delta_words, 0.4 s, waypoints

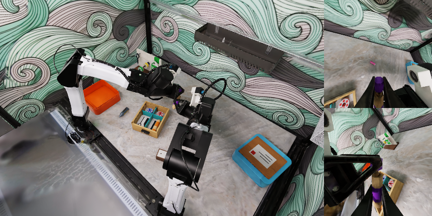R 70 636 566, -56 20 81, 63 73 25, 20. L 87 600 608, 73 50 48, 67 -34 -66, 19. Camera 821, 0 77 64, 100 0 0

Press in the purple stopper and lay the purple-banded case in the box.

R left 1 down 1 near 1 tipaway 0 close 11 L right 2 up 3 away 3 ccw 1 tipright 1 close 12
